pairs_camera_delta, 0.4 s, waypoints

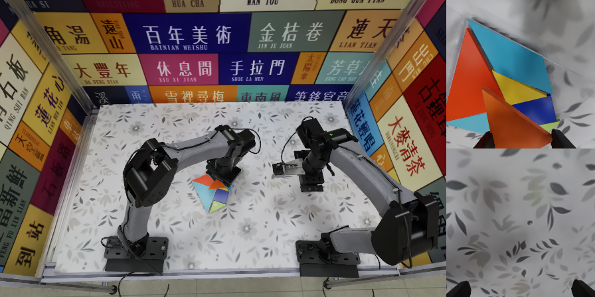R 263 97 855, -3 46 89, -3 -89 46, 91. L -4 117 911, -7 59 81, 82 50 -29, 49. Camera 906, 1 -51 -86

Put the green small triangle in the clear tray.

R: position x=+6 y=+14 z=-1 rotation rx=-3.3 ry=+0.7 rz=-2.1 grip=+1 | L: position x=+41 y=+28 z=-12 rotation rx=-1.4 ry=-6.3 rz=-9.0 grip=-6
